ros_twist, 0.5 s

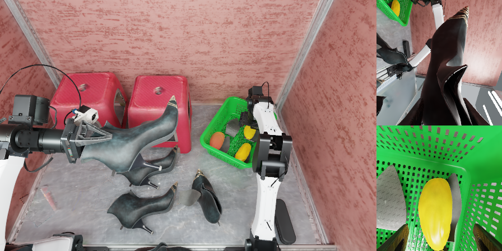R 530 -383 80, 29 -20 -94, -35 -93 9, 80. L 189 128 436, 7 -98 -19, 6 -18 98, 49. Camera -121 -69 891, 63 -1 -78, 0 -100 1

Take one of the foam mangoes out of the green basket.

right_twist: {linear: {x: -0.019, y: 0.001, z: -0.072}, angular: {x: 0.00, y: 0.07, z: -0.01}}
right_gripper: {position: 0.080}
left_twist: {linear: {x: 0.000, y: 0.000, z: 0.000}, angular: {x: 0.00, y: 0.00, z: 0.00}}
left_gripper: {position: 0.006}
